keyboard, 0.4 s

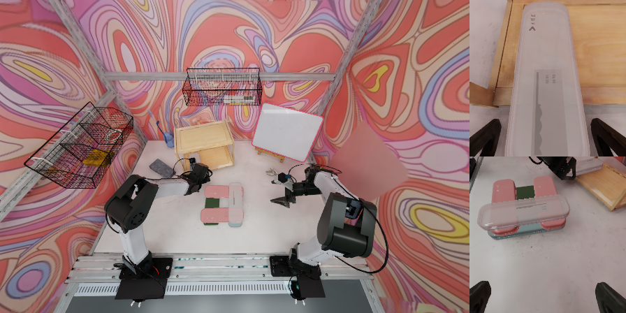R 181 658 327, -83 53 16, 20 1 98, 92. L -223 764 484, -21 67 71, 96 1 27, 92. Camera 795, 0 77 63, 100 0 0

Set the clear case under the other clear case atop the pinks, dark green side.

L> s1 x4
